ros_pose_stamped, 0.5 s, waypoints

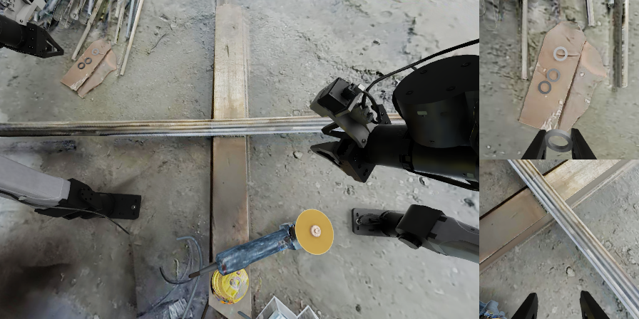R 165 -141 215, 28 49 -83, 84 -54 -4, 40. L 418 548 107, 34 0 -94, -18 -98 -6, 24. Camera 61 0 564, 17 3 -99, 6 -100 -3
right_pose: {position: {x: 0.1651, y: -0.1406, z: 0.2153}, orientation: {x: -0.840, y: -0.455, z: -0.250, w: 0.158}}
right_gripper: {position: 0.0399}
left_pose: {position: {x: 0.4183, y: 0.5475, z: 0.1074}, orientation: {x: -0.980, y: 0.096, z: -0.174, w: 0.015}}
left_gripper: {position: 0.0240}

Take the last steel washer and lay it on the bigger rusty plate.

right_pose: {position: {x: 0.1656, y: -0.1511, z: 0.2167}, orientation: {x: -0.844, y: -0.452, z: -0.252, w: 0.141}}
right_gripper: {position: 0.0402}
left_pose: {position: {x: 0.4087, y: 0.5853, z: 0.0444}, orientation: {x: -0.977, y: 0.211, z: -0.033, w: -0.001}}
left_gripper: {position: 0.0138}
